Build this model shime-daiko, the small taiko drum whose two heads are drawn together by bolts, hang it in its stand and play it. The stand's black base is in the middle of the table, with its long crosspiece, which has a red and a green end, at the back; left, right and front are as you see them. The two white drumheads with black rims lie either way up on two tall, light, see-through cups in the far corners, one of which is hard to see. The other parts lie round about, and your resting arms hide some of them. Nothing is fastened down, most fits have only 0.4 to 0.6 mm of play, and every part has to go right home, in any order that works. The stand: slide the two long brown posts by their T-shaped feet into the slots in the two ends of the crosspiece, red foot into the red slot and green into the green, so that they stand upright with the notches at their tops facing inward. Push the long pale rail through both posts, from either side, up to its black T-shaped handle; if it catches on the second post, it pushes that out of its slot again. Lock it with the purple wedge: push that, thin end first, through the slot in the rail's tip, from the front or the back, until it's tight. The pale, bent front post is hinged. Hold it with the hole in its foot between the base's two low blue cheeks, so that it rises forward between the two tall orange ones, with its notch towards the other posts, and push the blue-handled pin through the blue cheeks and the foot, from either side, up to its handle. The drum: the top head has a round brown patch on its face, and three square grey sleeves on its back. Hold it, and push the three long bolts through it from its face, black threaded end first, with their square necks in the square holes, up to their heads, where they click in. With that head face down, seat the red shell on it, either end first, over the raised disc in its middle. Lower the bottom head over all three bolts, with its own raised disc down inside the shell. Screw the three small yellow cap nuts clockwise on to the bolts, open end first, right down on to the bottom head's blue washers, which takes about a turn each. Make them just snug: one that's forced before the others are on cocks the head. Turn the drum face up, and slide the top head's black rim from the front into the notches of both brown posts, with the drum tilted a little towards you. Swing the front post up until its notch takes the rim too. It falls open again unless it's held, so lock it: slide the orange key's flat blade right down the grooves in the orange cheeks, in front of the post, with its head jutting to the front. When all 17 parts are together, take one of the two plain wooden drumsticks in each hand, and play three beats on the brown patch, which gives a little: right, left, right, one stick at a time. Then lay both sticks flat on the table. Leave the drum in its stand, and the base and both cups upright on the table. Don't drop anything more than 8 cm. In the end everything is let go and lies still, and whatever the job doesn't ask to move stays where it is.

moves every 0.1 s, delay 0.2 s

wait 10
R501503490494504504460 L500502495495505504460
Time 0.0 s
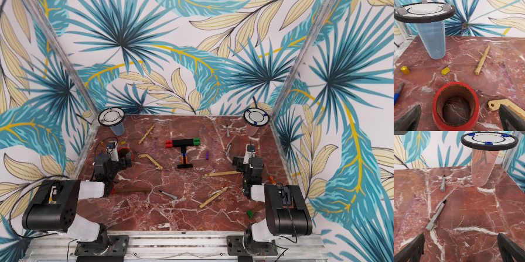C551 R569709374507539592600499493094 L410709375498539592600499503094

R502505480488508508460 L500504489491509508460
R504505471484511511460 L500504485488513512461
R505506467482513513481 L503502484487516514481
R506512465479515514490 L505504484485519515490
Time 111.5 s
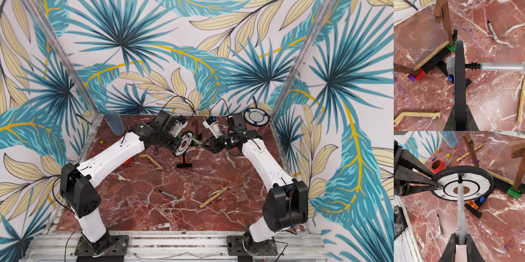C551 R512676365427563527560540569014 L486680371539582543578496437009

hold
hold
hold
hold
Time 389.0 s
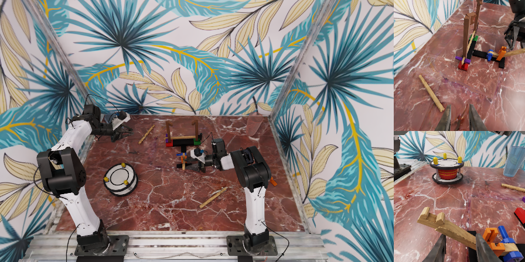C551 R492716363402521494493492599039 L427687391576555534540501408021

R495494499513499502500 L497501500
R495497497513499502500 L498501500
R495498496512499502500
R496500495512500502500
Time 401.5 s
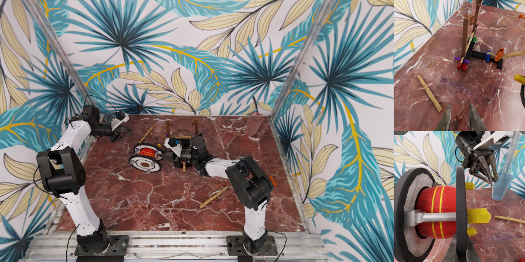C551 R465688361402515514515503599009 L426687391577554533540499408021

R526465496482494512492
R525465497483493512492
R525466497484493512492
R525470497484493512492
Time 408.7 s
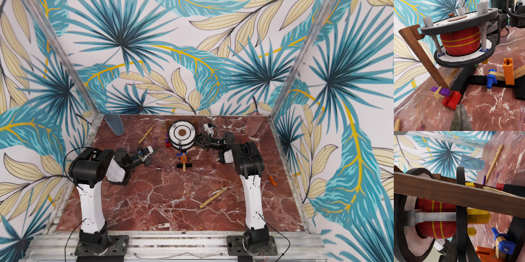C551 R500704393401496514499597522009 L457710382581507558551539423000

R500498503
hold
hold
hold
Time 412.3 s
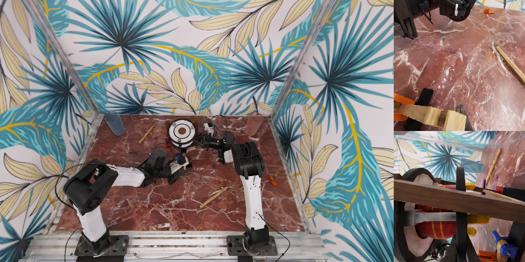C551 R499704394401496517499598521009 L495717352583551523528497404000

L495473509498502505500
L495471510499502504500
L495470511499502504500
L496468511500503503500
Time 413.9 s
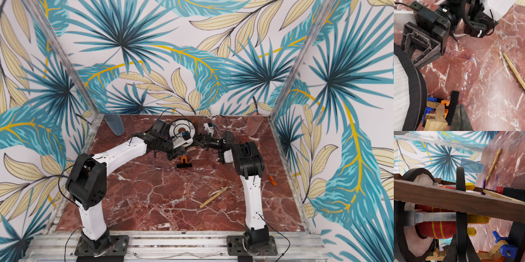C551 R499704394402496517499598521009 L494697368571569514526493404000

L495496504
L496496503
L497495503
L497494503498502498500
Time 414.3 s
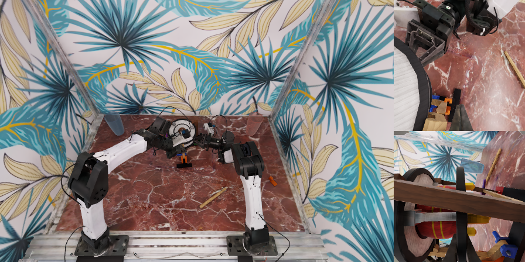C551 R499704394402496517499598521009 L493697370570570512526492404000

L497494503498502498500
L496494504
L497496502
L497496501
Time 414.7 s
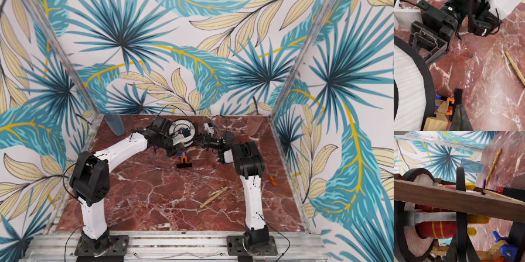C551 R499704394402496517499598521009 L493697371570571512525491404000

L497496501
L497496501
L497496501
L497496501
L498497501
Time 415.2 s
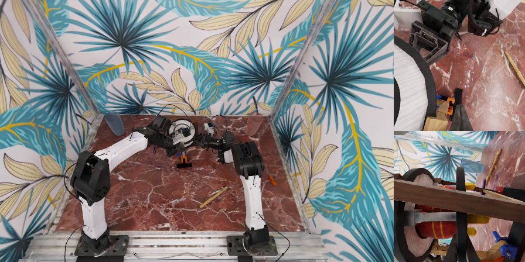C551 R499704394402496517499598521009 L493697371570571511525491404000

L499497501
hold
hold
hold
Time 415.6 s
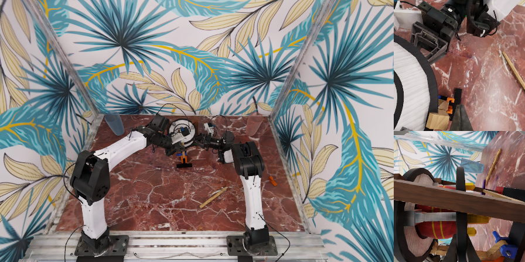C551 R499704394402496517499598521009 L492696371571570510524489403000

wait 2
R500501499500500500526
R500502498499499500526
R500503498499499500520
R500508495497496499500
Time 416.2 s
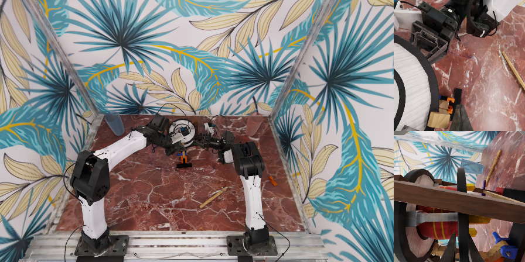C551 R499703395402495518499598522023 L492696371571570510524489403000

R499512494495496498500
R498513494494495498500
R498514493494495498500
R498514493494495498500
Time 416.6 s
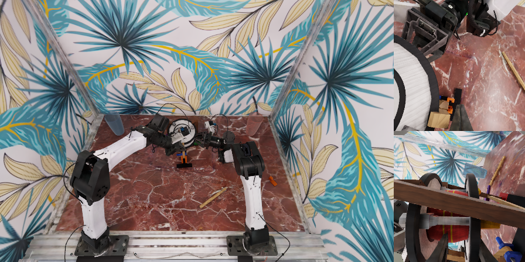C551 R500701395402493520498597525033 L492696371571570510524489403000

R498514494494495498500
R499513494495496498500
R499512495495497498500
R499511497496498499500
R500509498
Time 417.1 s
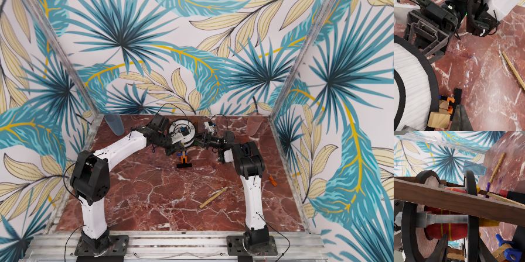C551 R499701394402494517498597523033 L492696371571570510524489403000

R500507499
R500507499
R500506500
R500506500
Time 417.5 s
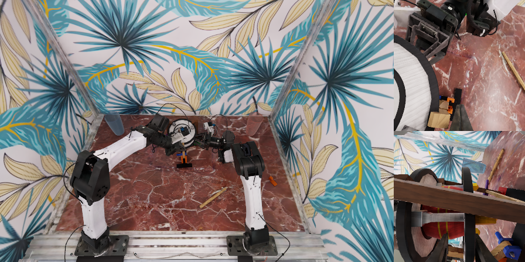C551 R499702394401495516499598521033 L492696371571570510524489403000

R501505500
R500503500
hold
hold
hold
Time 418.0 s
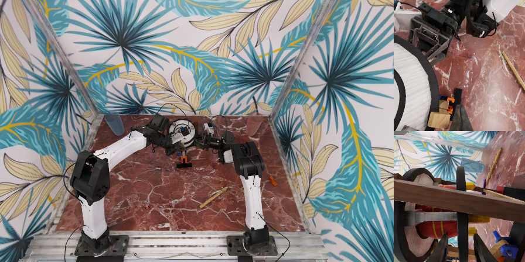C551 R499704394401495516499598520033 L492696371571570510524489403000

R512501498500502497500
R524502497501505495500
R534501495501507493500
R537490497504508492500
R539492494507512490500
R537494490510515489500
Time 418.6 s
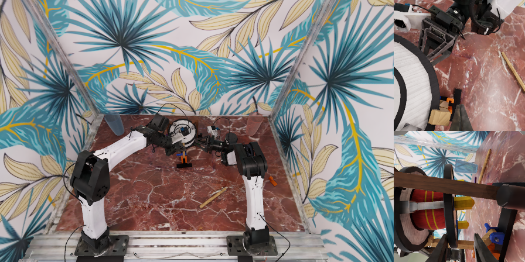C551 R506707392402500521504599517034 L492696371571569509523489403000

R535496487512517486500
R536496490514518484500
R538496492514519481500
R539497493514518479500
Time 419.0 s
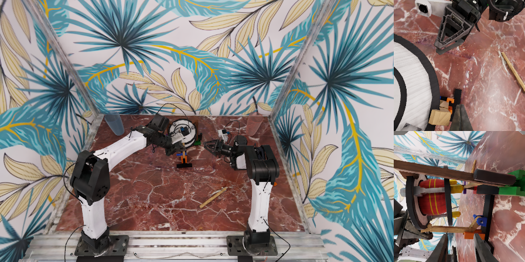C551 R518709388407510535517597518034 L492695371571569509523489403000

R539499491512517477500
R539501491510515475500
R539503489508513473500
R539505488506512472500
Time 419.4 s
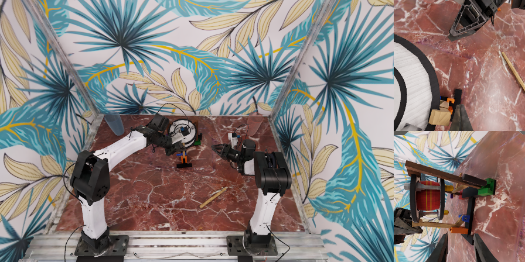C551 R529709384417522552538590521034 L492695371571569510523489403000

R539508486504510472500
R540510484501509471500
R540511483499506470500
R539511481498505470500
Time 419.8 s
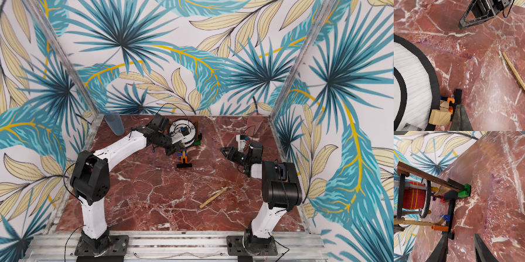C551 R541710381432538563561577520034 L492695371571569510523489403000

R538511480496502470500
R538510480494500470500
R538508480493498470500
R539504482493497471500
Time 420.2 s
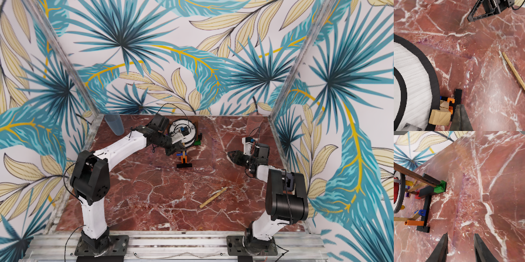C551 R552714376448556565580558514034 L492695371571569510523490403000

R538502482492495471500
R538502481491493472500
R537501480489491473500
R537501479488490474500
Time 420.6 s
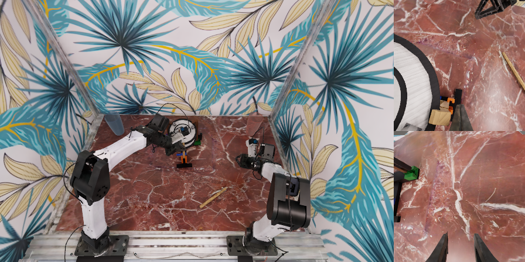C551 R564717371464573559592537511034 L492695371571569510523490403000

R536502478486488476500
R535504476484487477500
R534507475482486479500
R533509473480485480500
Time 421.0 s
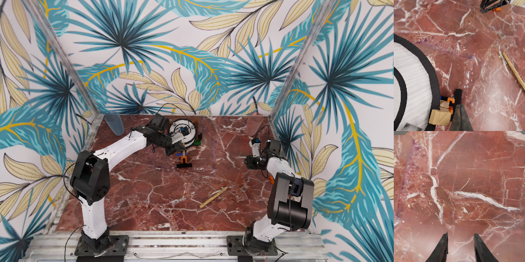C551 R575717368479585549598515516034 L492695371571569510523490403000

R532508473479484482500
R532507473479483483500
R531506473478483485500
R530505472478482486500
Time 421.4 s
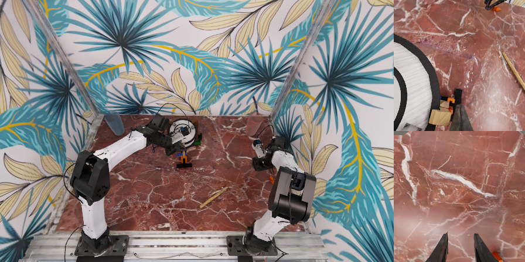C551 R586719363491594533596500527034 L492695371571570510523490403000

R520503476482486491500
R518502476483486493500
R516501476483487494500
R517500478484488495500
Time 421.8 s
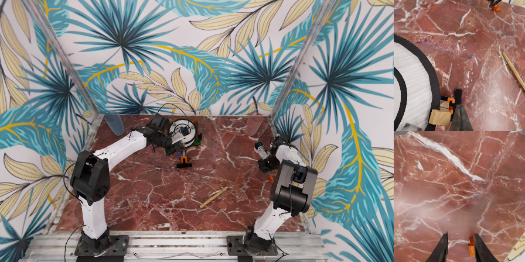C551 R594721360500599517591494540034 L492695371571570510523490403000

R512500481487491496500
R509499482488492497500
R507498482488492498500
R508498483488492499500
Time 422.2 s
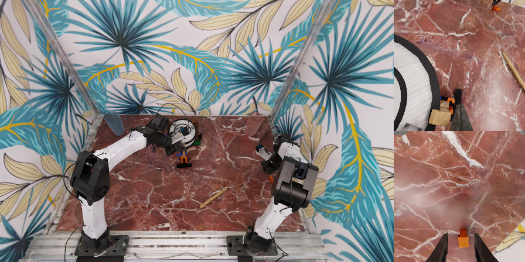C551 R599722357504600507587493549034 L492695371571570510523490403000

R508498483488493499500
R508498483488493499500
R507498483488493499500
R505498483490494500500
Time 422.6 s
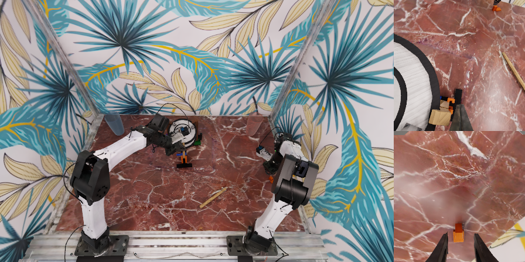C551 R602722356506600501583494555034 L492695371571570510523490403000

R502497484492496500500
R500497485493497501500
R499497487493498501500
R498497487494499501500
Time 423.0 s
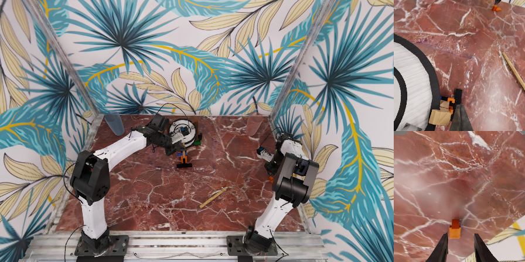C551 R604723355508600497581496558034 L492695371571570510523490403000

R498497488494499501500
R498496488494499501500
R498497490495499501500
R499497493497499501500
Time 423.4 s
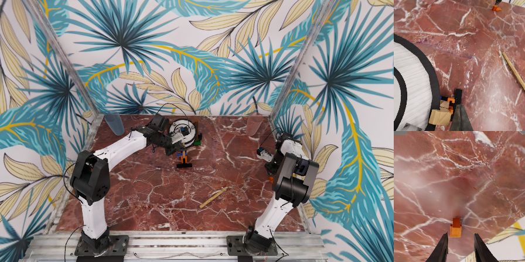C551 R604723354508600495581497559034 L492695371571570510523490403000

R499499495
R500499497
hold
hold
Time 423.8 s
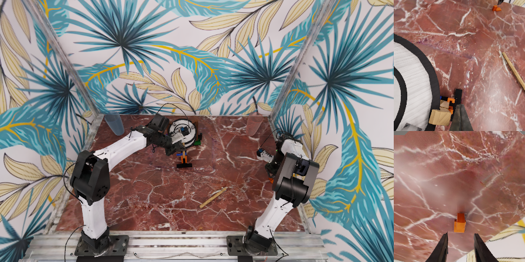C551 R604722352507599492580500560034 L492695371571570510523490403000

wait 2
R500506502501504500494
R500512502501508500494
R500516503501510500500
R500518501500510500500
